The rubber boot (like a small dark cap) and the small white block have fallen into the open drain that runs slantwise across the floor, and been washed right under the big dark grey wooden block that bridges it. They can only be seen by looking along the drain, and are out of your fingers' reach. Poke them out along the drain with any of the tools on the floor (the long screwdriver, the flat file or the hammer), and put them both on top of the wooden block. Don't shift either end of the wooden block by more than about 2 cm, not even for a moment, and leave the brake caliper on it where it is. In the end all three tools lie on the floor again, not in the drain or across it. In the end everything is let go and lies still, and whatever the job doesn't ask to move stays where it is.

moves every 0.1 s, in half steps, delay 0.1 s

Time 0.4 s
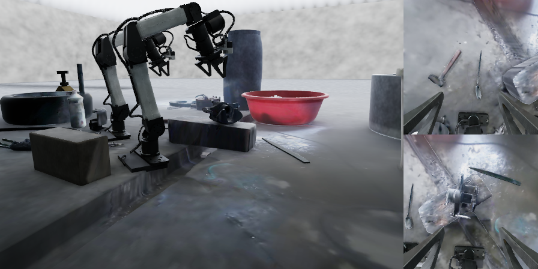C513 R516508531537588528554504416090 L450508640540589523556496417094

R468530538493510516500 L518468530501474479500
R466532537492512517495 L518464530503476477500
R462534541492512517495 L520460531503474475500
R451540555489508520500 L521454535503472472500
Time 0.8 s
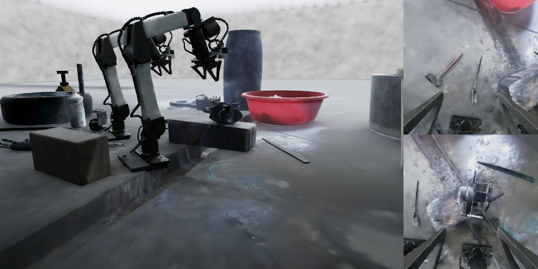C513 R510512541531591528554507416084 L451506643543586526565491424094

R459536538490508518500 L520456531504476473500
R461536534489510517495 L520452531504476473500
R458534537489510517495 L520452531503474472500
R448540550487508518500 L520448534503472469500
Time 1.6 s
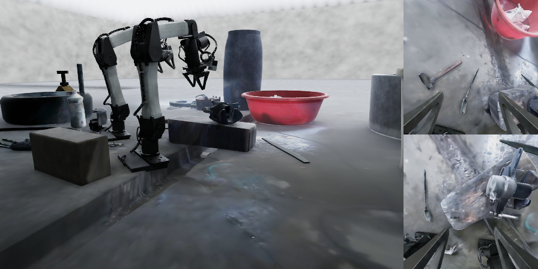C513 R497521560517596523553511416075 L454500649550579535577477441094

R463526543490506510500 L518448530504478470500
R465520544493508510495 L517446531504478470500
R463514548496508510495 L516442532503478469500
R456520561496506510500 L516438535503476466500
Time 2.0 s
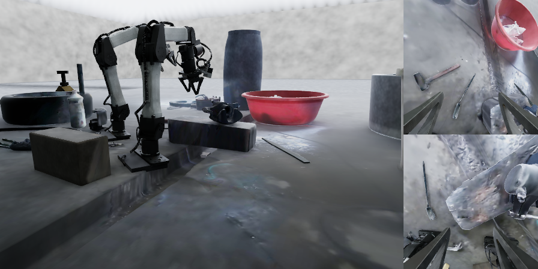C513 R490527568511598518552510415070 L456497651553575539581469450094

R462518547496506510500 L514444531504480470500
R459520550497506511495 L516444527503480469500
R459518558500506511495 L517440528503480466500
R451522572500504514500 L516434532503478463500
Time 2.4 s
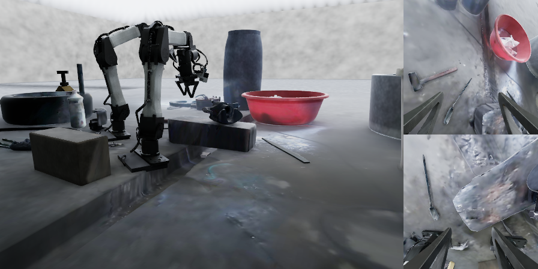C513 R484532577507599514550509414065 L457493654556570544582459460094

R458520560500504511500 L514440528504482467500
R456522558501504513495 L514438525504482467500
R455522560501504513495 L514436525503482466500
R448526572501504516500 L514430528503480463500
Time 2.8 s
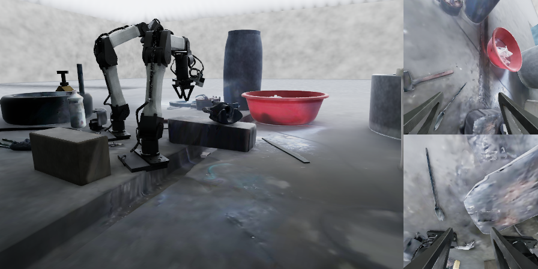C513 R478537586503599513549510414061 L458489657559565548581450469094

R454522561500502514500 L513436527504484467500
R454526558500504514495 L511436525503484466500
R454528558500504514495 L510434527504482465500
R447534568499504516500 L510428527503482460500
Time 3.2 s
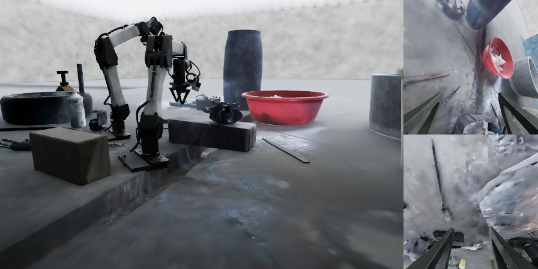C513 R472542595498599512548512413056 L458485660561560552577441478094

R454530555500502514500 L510432524506486466500
R454536552499502516495 L509434520506488469500
R455536554499502516495 L510434518506490469500
R449544565499502516500 L509436520506488469500
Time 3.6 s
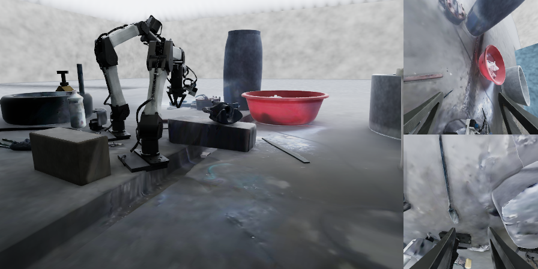C513 R467547603493599512547514413053 L459482662563555555573433484094

R454540550497502514500 L507442518506490472500
R452544545496502516500 L507448513507494479500
R458538545499502516500 L506454511508498483500
R458538548500502514500 L504456510508498486500
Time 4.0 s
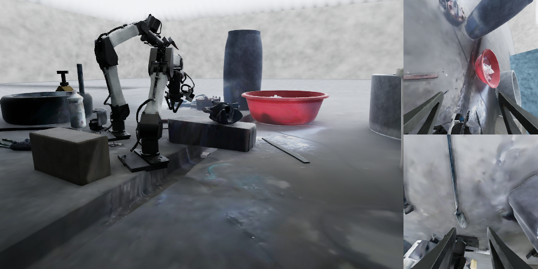C513 R462554612488599511546516413052 L459479663564552557569428489094

R458538540497502514500 L504458510510500487500
R462530530499502513500 L504458507510500487500
R468522524500500511493 L504466504508500489500
R472518520499500510493 L504476501506502491500
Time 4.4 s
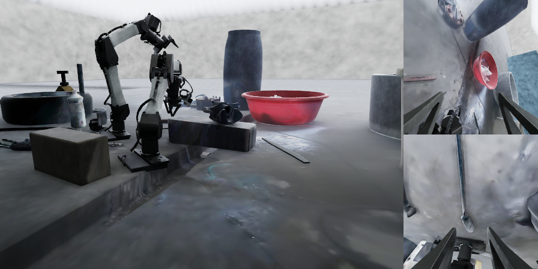C513 R459560618484598512545517412050 L459476664565548559566426488094

R475518520499500510500 L503486500
R473522518497500508500 L501492499
R472522511496500510500 L500496497
R473520513497500508500
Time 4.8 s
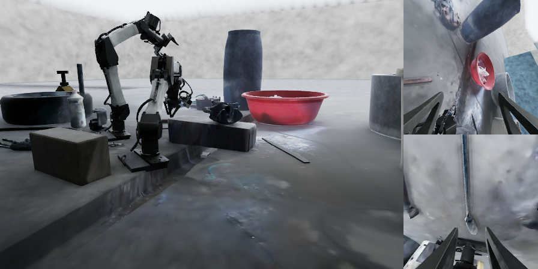C513 R457562621482598512544519412045 L460474664566545560564424486094

R473518513497500508500
R475516511497500508500
R477512509497500506500
R480510503497500506500
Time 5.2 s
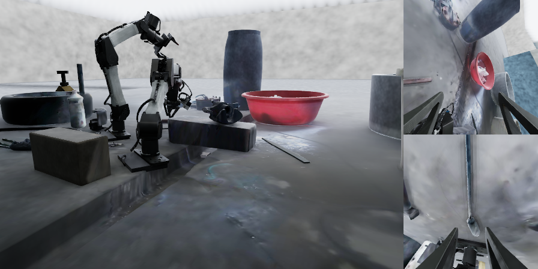C513 R456564622481597512543520412045 L460474664567545559564424486094

R482506501497498506500
R483506500497498506500
R483506500497498506500
R484508499
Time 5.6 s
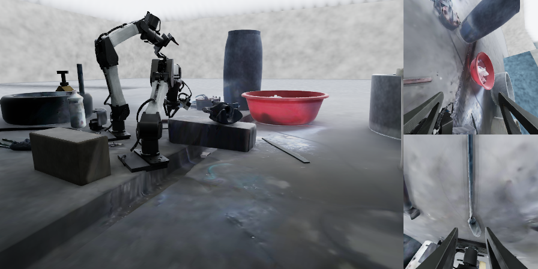C513 R455564623480597513543520412045 L460474664567545559564424486094

R487506499
R494504497
R499500499
hold
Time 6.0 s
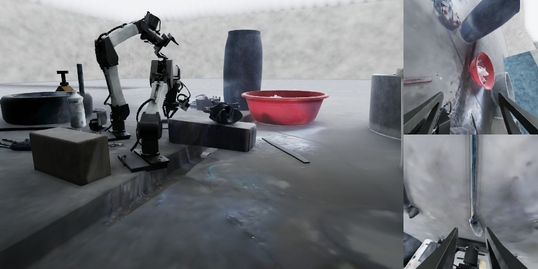C513 R453565623478597512543521412045 L460474664567545559564424486094

hold
R503500497
R501502496
R501502496
R501502496
R501502496
R501502496
R501502496
R501502496
R499520499497500500495
R496540501497500500495
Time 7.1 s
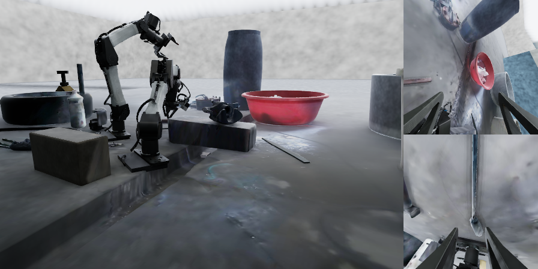C513 R453565624478597513543521412044 L460474664567545559563424486094

R493560504497500500492
R492570509500500500494
R490564518
R492542523507500499500
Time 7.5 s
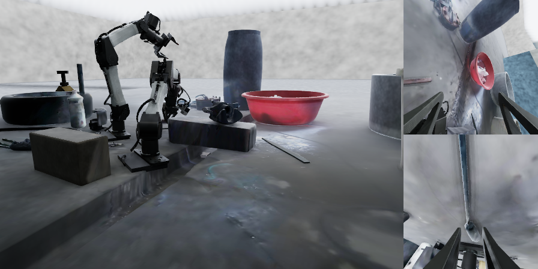C513 R453572621478597508543517411036 L460474664567545559563424486094

R490532524510500499500
R492530520507500499500
R492532514
R493526516507498499500
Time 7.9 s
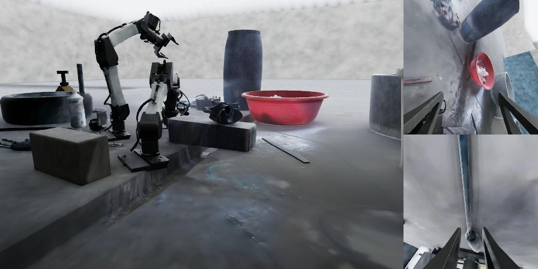C513 R452577623478597509543518411035 L460474664567545559563424486094

R493528513504498499494
R493530513504498499494
R492530511
R492526511
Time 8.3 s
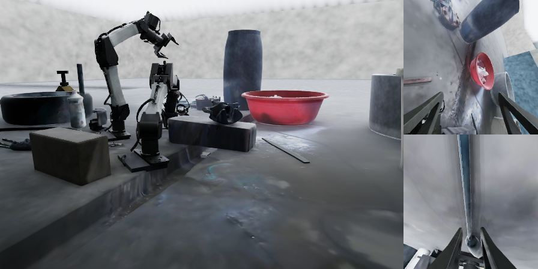C513 R452580624478597510543518411030 L460474664567545559563424486094

R493522510
R494518509
R496514507
R497514506
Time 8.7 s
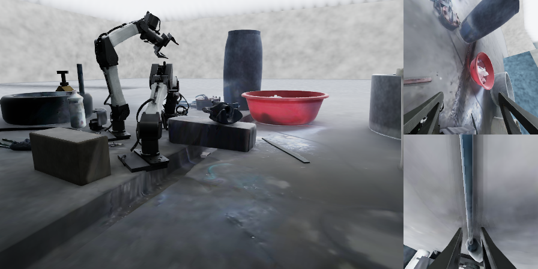C513 R451581624478597510543519412030 L460474664567545559563424486094

R497514506
R496514504
R496512504
R497508503
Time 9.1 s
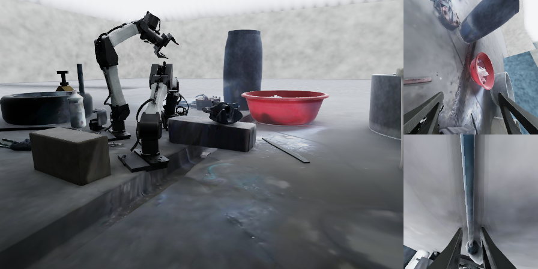C513 R451582624478597511543519412030 L460474664567545559563424486094

R499506504
R499506504
R499506504
R499506504
R499506504
R499504504
R500506503
R500506503
R500506503
R500506503
R499508504500500500484
R497508506500500500484
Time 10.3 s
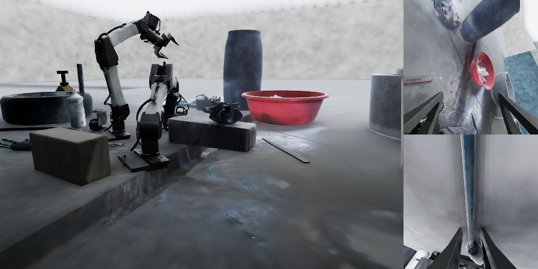C513 R451582625478597511543520412022 L460474664567545559564424486094

R497510503500500500478
R500510500497500500485
R500510497497502500493
R500510497497500500493
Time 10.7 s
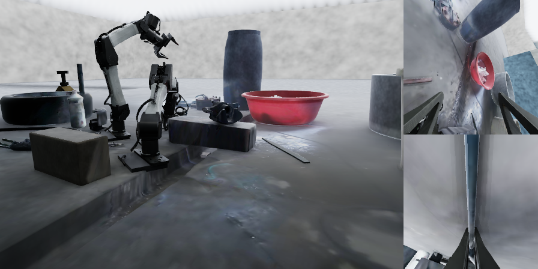C513 R450582625478597512543520412008 L460474664567545559564424486094

R500510497497500500493
R500510497
R500510497
R500510497
R500510497
R500510497
R500510497
R500508497
R500508497
R500508497
R500508497
R500508497
R500508497
R501482496
R506456494
R523432491500506500493
R540408489504514496493
R555386481507520496493
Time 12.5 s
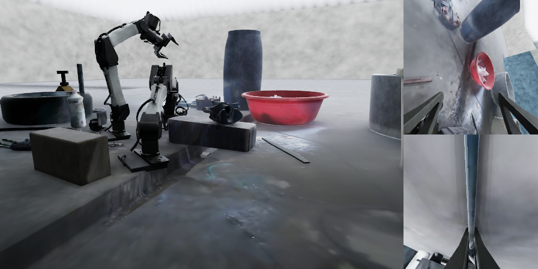C513 R450582626478597512543521412008 L460474664567545559564424486094

R549386481507518496493
R571368477513524493493
R559370480514520494493
R569358481520526494493
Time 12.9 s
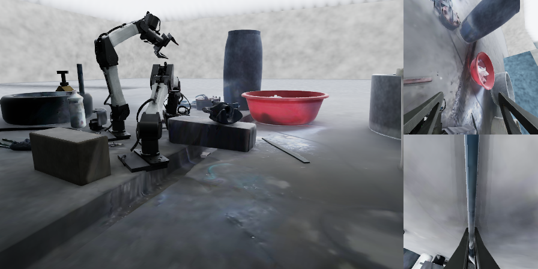C513 R456580624482598511537518409008 L460474664567545559564424486094

R554368491521520496493
R561368490523524494493
R576364494528530491493
R566374496528524491493
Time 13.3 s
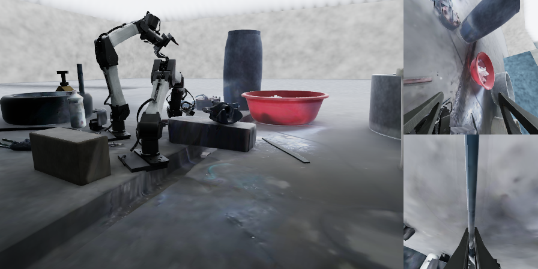C513 R461575622484598514530518406008 L460474664567545559564424486094

R579366497532528490493
R576366503535528490493
R588364497538534487493
R571372500534526489493
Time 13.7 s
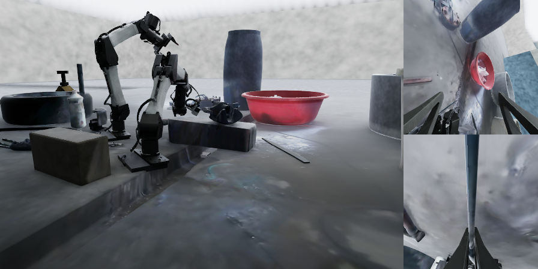C513 R469571620489597520519522404008 L460474664567545559564424486094

R579368500535530487493
R572372504535528487493
R585370494538532487493
R571376497535526487493
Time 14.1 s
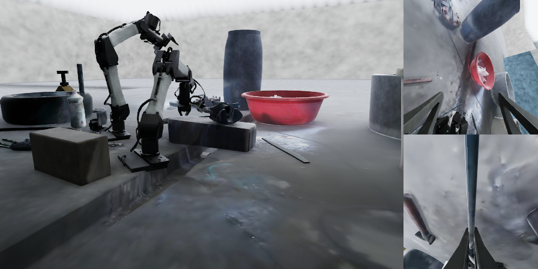C513 R479567618496596527508527404008 L460474664567545559564424486094

R583368495538530484493
R575370501538528484493
R586366493541532484493
R572372495538526484493
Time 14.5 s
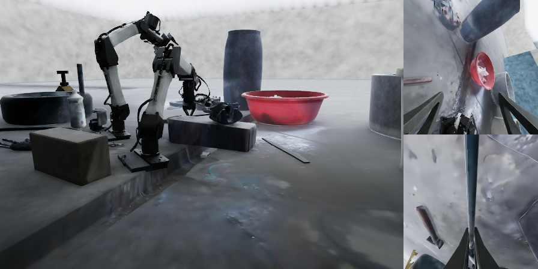C513 R487563616502595533497533406008 L460474664567545559564424486094

R582368494540530483493
R575370498540528483493
R588366494542532480493 L517512489494502500500
R574372494538526481493 L517512489
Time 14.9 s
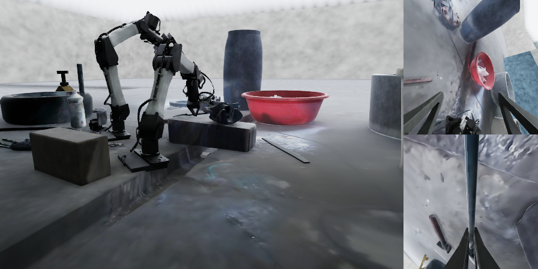C513 R494561615509593537489538408008 L460474664567545559564424486094

R585364491542532480493 L532522479489502497500
R566368498538524481493 L528518483489502497500
R561370498537522483493 L527516484490500496500
R568368497538524481493 L537522480486498494500
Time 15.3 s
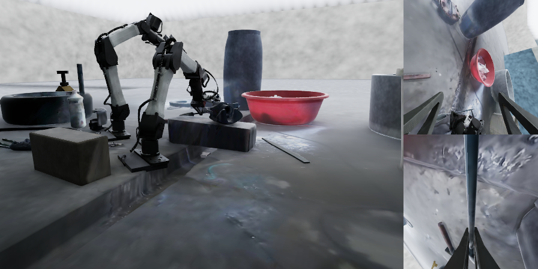C513 R502558613516590541481543412008 L463477661568547556563424487094

R578366490541528479493 L555536467480500494500
R569368490540524480493 L548528474483500494500
R576362488541528479493 L549528479482498493500
R559366497538520479493 L534516494489494494500
